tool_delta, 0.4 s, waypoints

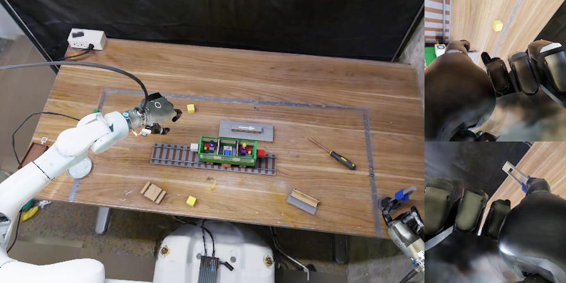R 581 999 269, 38 35 85, 91 2 -41, 39, tips 33 -133 245, 35 -183 246, 32 -137 144, 51 -142 133, 63 -144 118. L -134 956 525, 7 98 19, 51 -20 84, 25, tips -41 148 234, -41 181 234, -17 148 143, 1 156 132, 19 161 122. Camera 1135, 0 90 44, 100 0 0

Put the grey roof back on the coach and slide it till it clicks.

R569470476502514521503t500499500i500500500 L437491526505465456504
